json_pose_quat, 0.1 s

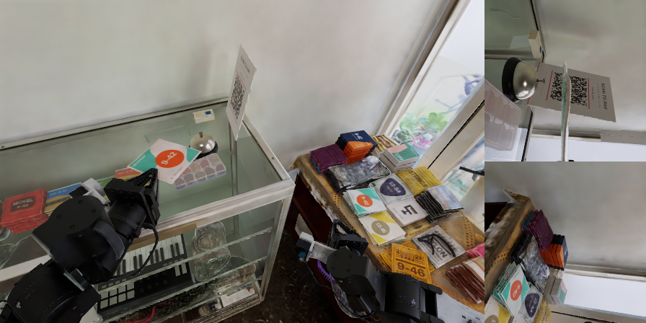R 230 -189 295, 96 -8 -27, 26 -10 96, 26. L 247 227 496, 98 -19 -10, 9 -2 100, 4. Camera -70 59 862, 69 -2 -73, -3 -100 0
{"right": {"position": [0.230, -0.189, 0.295], "rotation": [0.427, 0.606, 0.518, 0.426], "gripper": 0.026}, "left": {"position": [0.247, 0.227, 0.496], "rotation": [0.518, 0.569, 0.473, 0.428], "gripper": 0.004}}

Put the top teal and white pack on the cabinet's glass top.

{"right": {"position": [0.235, -0.218, 0.262], "rotation": [0.465, 0.649, 0.466, 0.382]}, "left": {"position": [0.254, 0.252, 0.493], "rotation": [0.479, 0.552, 0.511, 0.452], "gripper": 0.000}}
